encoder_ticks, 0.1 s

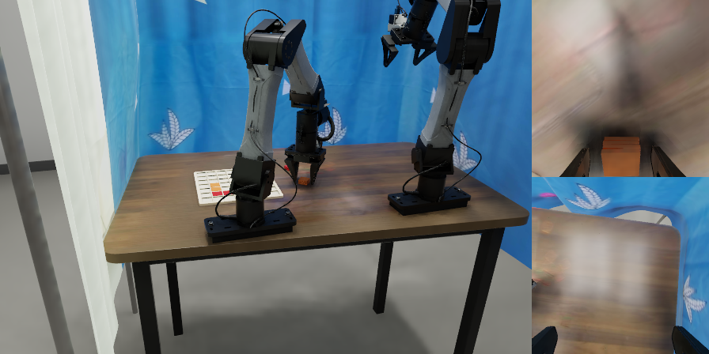R joints -13 76 97 -84 -5 -12, 268 -278 318, 46 -2 -89, 0 -100 2, 92. L joints -44 105 60 -46 0 -5, 215 23 14, -1 2 -100, -63 -77 0, 50. Camera -798 414 482, 89 -24 -39, -27 -96 0
1899,2912,3153,1090,1991,1910,92,1547,3240,2728,1523,2046,1995,50

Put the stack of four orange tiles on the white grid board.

1899,2912,3153,1090,1991,1910,92,1546,3245,2723,1531,2043,1993,18
